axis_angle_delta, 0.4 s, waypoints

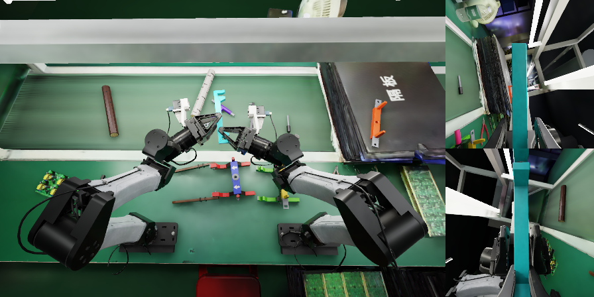R 279 16 239, 39 92 10, 22 2 -98, 14. L 317 31 249, 56 -82 11, -22 -2 97, 31. Camera 3 5 773, 38 2 -92, 1 -100 -2

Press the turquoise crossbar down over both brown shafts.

right position: 0.0 0.0 0.0; rotation: 0.04 -0.92 0.39 0.2; gripper: 0.0
left position: 0.2 0.0 0.1; rotation: -0.02 -0.51 0.86 0.8; gripper: 0.0
